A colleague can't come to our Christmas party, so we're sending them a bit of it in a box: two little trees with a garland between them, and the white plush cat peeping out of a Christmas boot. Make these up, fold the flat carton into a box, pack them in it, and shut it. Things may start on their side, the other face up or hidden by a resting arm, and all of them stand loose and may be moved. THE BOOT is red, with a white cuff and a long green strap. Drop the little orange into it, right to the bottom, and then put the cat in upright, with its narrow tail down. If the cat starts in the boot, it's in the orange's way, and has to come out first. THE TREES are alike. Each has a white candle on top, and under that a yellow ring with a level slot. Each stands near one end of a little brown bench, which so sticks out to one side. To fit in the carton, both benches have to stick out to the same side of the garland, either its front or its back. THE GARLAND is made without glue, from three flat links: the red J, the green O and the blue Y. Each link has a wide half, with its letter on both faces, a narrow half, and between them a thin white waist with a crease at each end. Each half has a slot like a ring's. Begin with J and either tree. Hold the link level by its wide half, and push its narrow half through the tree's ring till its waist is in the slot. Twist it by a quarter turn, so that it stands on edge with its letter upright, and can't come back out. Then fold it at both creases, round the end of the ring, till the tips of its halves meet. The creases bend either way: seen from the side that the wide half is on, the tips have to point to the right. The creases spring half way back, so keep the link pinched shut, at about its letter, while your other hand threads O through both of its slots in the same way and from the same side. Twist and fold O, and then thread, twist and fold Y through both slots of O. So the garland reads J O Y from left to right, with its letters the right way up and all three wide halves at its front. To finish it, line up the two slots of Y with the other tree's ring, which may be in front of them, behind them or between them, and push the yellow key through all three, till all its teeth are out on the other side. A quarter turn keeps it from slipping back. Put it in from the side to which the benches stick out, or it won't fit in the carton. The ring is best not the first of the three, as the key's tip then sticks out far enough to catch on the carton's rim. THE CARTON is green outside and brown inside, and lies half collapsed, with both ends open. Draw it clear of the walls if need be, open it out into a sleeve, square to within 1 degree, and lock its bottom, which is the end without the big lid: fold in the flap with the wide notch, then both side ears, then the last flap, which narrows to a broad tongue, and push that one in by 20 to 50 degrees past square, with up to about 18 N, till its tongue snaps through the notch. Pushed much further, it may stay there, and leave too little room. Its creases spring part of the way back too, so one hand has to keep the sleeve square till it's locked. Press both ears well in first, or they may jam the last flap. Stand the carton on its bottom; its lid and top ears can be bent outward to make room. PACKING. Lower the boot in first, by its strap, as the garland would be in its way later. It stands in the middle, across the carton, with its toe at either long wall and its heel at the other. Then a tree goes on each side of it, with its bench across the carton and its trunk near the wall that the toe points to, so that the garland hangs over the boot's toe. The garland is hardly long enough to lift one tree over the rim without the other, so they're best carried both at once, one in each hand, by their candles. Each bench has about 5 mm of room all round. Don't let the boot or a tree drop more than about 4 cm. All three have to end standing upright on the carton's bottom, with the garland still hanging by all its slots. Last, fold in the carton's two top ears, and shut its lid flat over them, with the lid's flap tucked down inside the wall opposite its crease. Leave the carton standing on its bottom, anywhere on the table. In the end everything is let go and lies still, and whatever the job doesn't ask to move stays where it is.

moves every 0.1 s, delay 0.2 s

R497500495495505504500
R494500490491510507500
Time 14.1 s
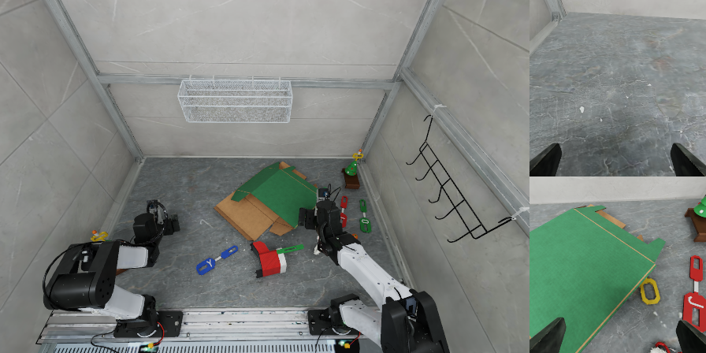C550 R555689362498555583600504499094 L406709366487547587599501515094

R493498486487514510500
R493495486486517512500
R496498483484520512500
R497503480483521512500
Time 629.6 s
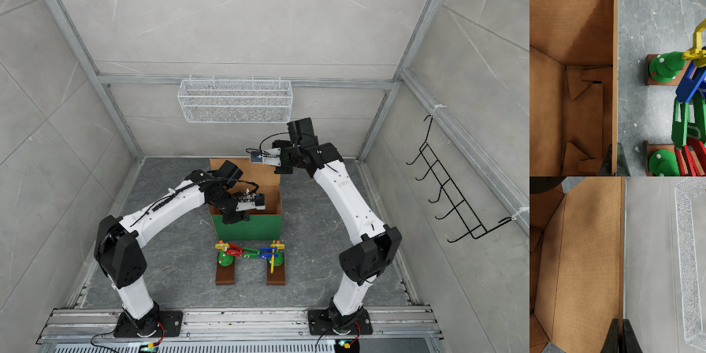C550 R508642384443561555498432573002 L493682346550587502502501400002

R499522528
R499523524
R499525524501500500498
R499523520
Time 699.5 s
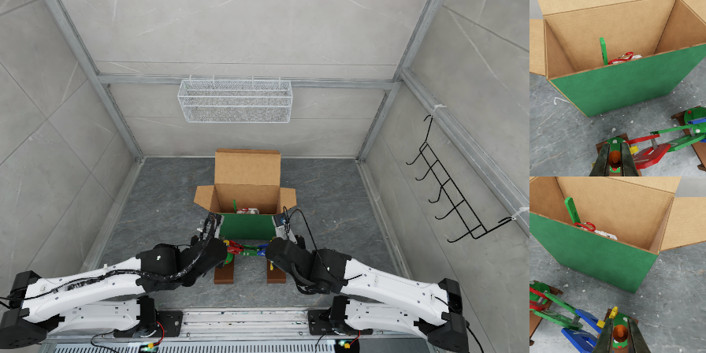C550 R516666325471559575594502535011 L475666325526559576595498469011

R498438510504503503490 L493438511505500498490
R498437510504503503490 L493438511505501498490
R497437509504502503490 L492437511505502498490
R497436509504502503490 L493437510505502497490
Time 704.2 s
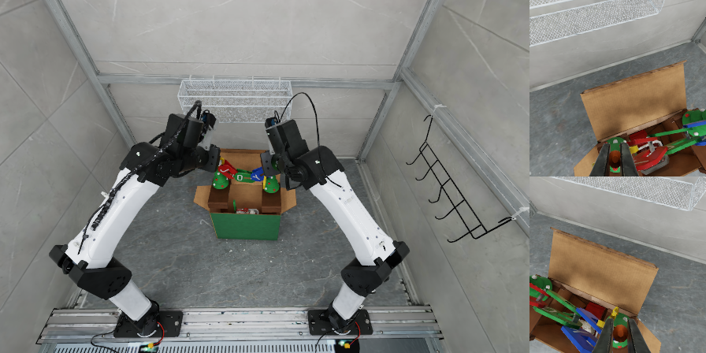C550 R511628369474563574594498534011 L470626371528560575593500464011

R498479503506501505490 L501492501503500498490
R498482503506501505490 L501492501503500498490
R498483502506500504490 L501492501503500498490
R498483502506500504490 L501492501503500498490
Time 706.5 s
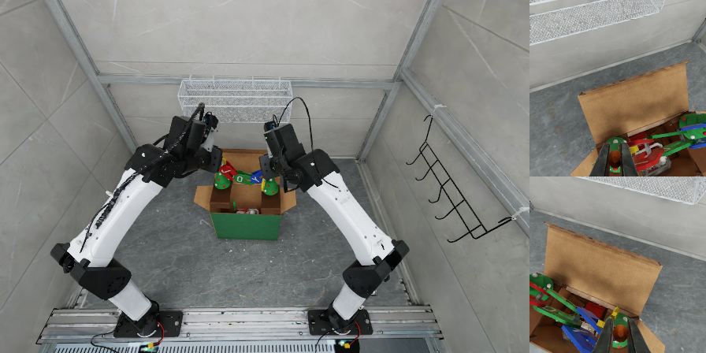C550 R510632370475563573594498534011 L471628373529560575593500464011

R503477498506502505490 L498494495
R503477498507502506490 L498494496
R503477498507502506490 L499496498
R503477498506502505490
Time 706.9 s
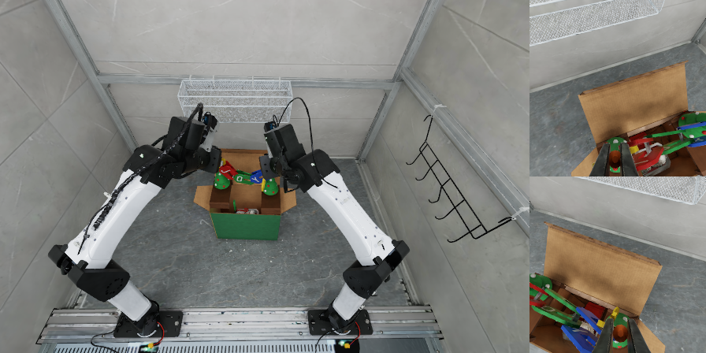C550 R510632370475563573594498534011 L470627372529559575593500464011

R503477498506502505490
R503477498507502506490 L501502501
R504477498507502506490
R503477498506502505490 L501502501
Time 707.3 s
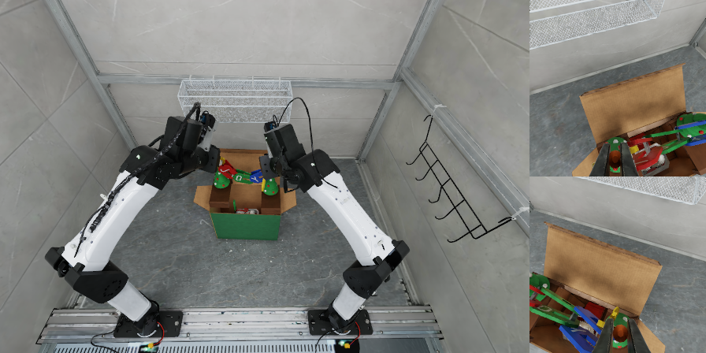C550 R510632369475563573594498534011 L470626372530558576593499464011

R503477498506502505490
R503477498507502505490
R503477498506502505490
R503477498506502505490
R504477498507502506490
R503477498507502506490
R503477498506502506490
R503477498506502505490
R503477498506502505490
R503477498507502505490
R503477498507502505490
R503477498507502505490
R504477498506502505490
R504477499506502506490
R504478499506502505490
R503478498506502505490
R503478498506502505490
R503478499506502505490
R503478499506502506490 L500502500
R502478500506502506490 L500502500
R501478500506502506490 L500502500
R501479500506502505490 L499501500
R501479501506502505490
R501479501506502505490
R501479501506502505490 L499497499
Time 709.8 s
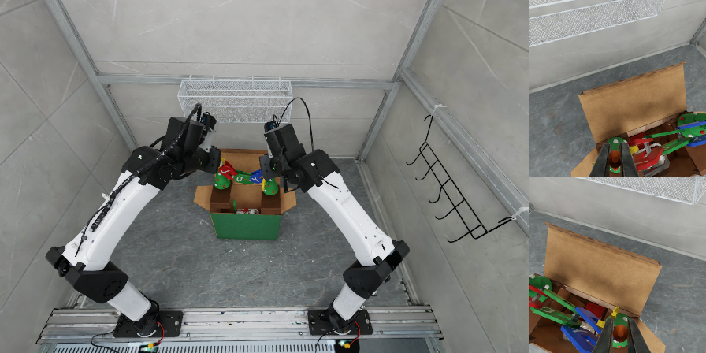C550 R510632369475563573594498533011 L470628372529559575593500464011

R501479501506502505490 L498497499
R501479501506502505490 L498497499
R502480501506502505490 L498497499
R501484501505501504490 L498497499
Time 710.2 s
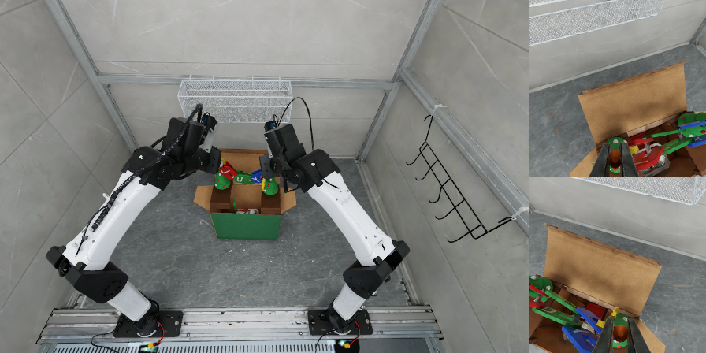C550 R510631370475562574595499533011 L470628372529559575593500464011

R501489500504501503490 L498497499
R501493500502500502490 L498497499
R501494500 L498497499
R500496500 L498497499
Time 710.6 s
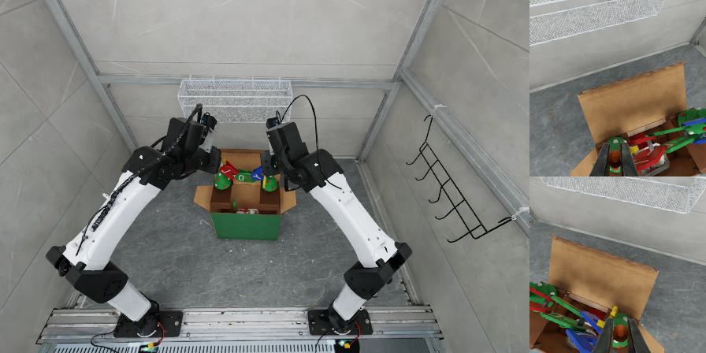C550 R511628370474559576595500532011 L470628372529559575593500464011

R500496499 L499497498
R500496499 L499497498
R500496499 L499497498
R500496499 L499497498
R499496499 L499497498
R500496499 L499497498
R500496499 L499497498
R500496500 L499498499
R500496499 L499498499
R499496499
R499496499
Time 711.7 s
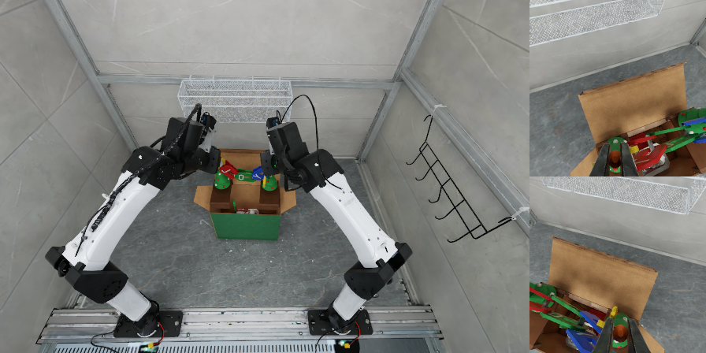C550 R511628370474559576595500532011 L470628372530558576593499464011

R500496499
R500496500
R500496499
R499496499
R500496499
R500496499
R500496499
R499496499
R500496499
R500496499
R500496500
R500496499
R500496499
R499496499
R500499499 L500503500
R500502500 L500506500
R500503500 L500507500
R499508500 L501509501
R499512500 L501510502
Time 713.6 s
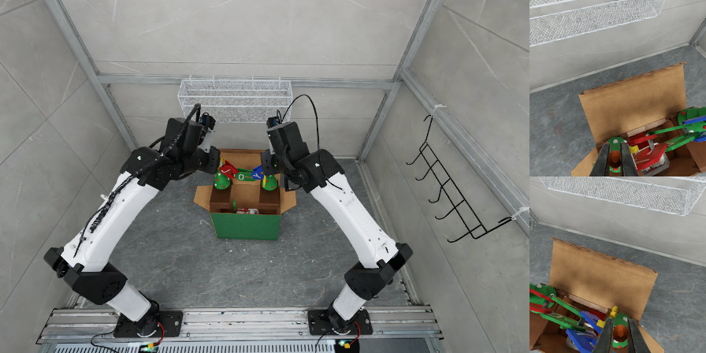C550 R511627370474558577595501532011 L470628371530559576593499464011

R499513501 L502509503
R498513501 L502509503
R498512501 L502508503
R499511501 L502507503
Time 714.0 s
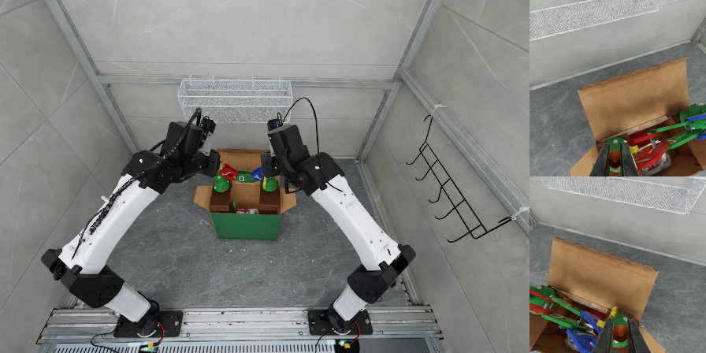C550 R511630370474558577595501532011 L470631371529559575593500464011

R499511500 L502508502
R499511501 L502508503
R499510500 L502507502
R499511501 L502508503
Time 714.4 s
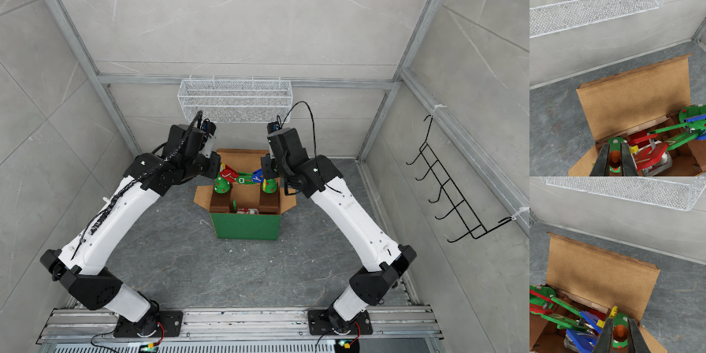C550 R511632370474558577595501532011 L470633371529559575593499464011

R499512501 L502508503
R499511501 L502508502
R499508500 L501505502
R499506500 L501503502
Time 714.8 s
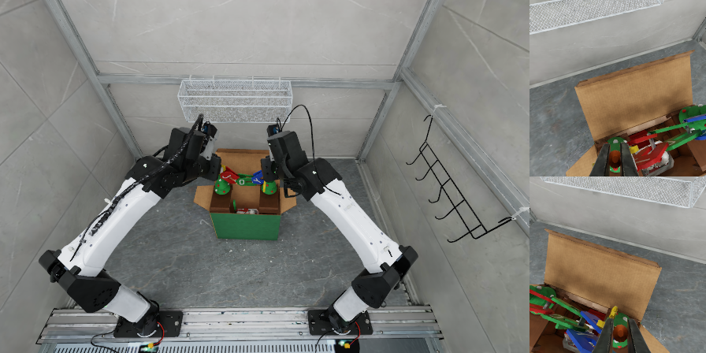C550 R511634370474558577595501532011 L470635371529559575593500464011

R499504500 L502501502
R499505500 L501502502
R499505500 L501503502
R499505500 L501503502
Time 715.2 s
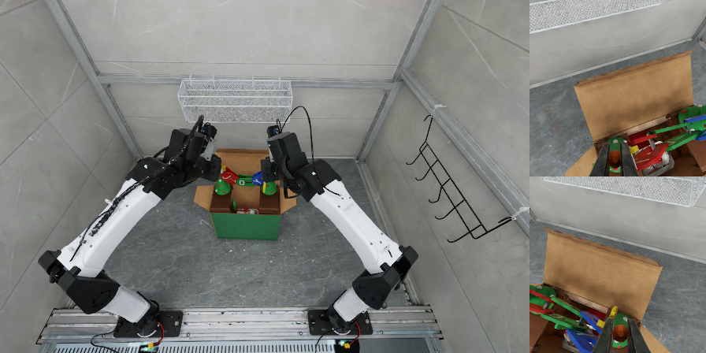C550 R511634370474558577595501532011 L470635371529559575593499464011

R499505500 L501503502
R499505500 L501503502
R499504500 L501503502
R499503501 L501503502
R499502500 L501503502
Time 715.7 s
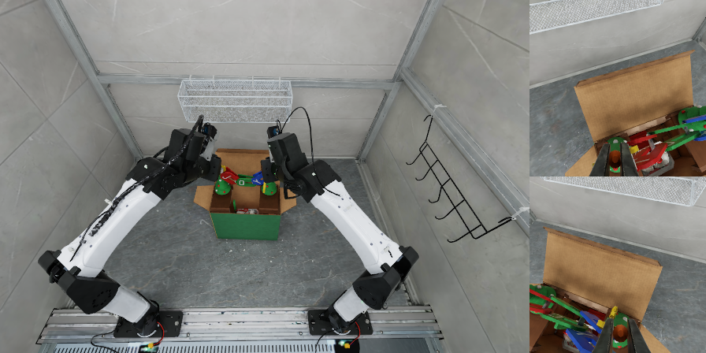C550 R511635370474558577595501532011 L470635371530559576593499464011

L501503502
L501503501
L501502501
hold
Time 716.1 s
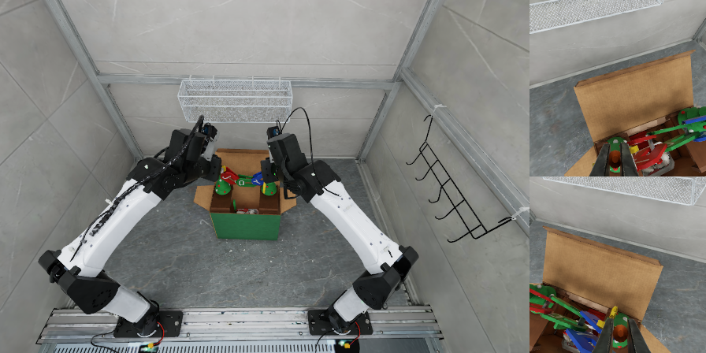C550 R511635370474558577595501532011 L470636372529559576593499464011

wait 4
R500503500 L500503500
R500506500 L500506500
R500507500 L500507500
R500507500 L500507500
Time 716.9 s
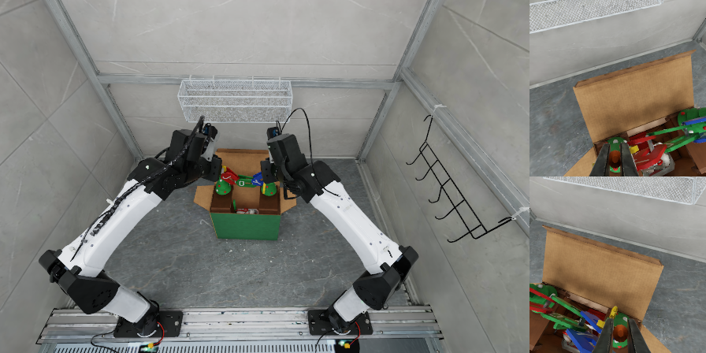C550 R511636370473558577595501532011 L470636372530558576593499464011

R501506500 L500506500
R501505500 L500504500
R501505500 L500505500
R501506500 L500505500
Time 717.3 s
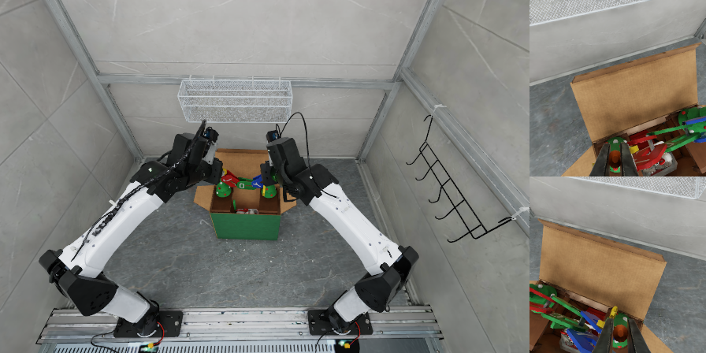C550 R511639370474559577595501532011 L470640372529559575593500464011

R501505500 L500505500
R501506500 L500505500
R501506500 L500505500
R501505500 L500504500
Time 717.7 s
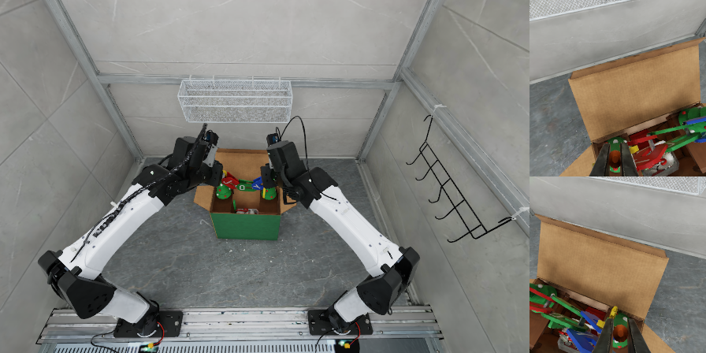C550 R511641370473558577595501532011 L470642372529559575593500464011

R501506500 L500505500
R501506500 L500505500
R501506500500501500490 L500504500
R501506500 L500505500
